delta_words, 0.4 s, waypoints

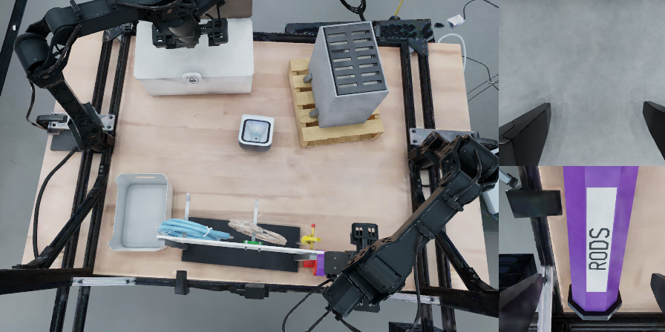R 262 844 -8, 22 97 -3, 8 1 100, 77. L -135 781 548, 11 94 31, 99 -11 0, 67. Camera 942, 0 96 27, 100 0 0

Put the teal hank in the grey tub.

R right 0 open 1 L right 4 down 56 away 7 tipaway 3 cw 7 tipleft 6 open 1
